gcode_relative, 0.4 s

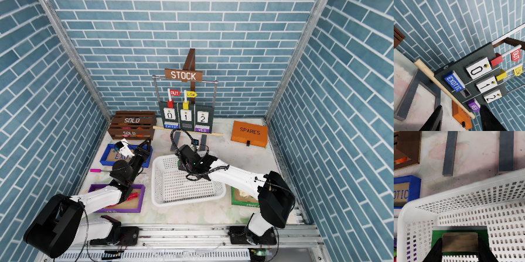R 292 -7 159, 58 27 -77, -2 -94 -34, 40. L 352 178 243, 94 -31 12, -25 -43 87, 46. Camera -126 -51 893, 64 -1 -76, -1 -100 1

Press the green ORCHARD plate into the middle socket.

T1 G91 G1 X-10.0 Y-1.2 Z42.7 A15.2 B4.9 C4.6 S0.0
T2 G91 G1 X-39.5 Y-31.3 Z10.0 A10.9 B-8.2 C-8.3 S46.1
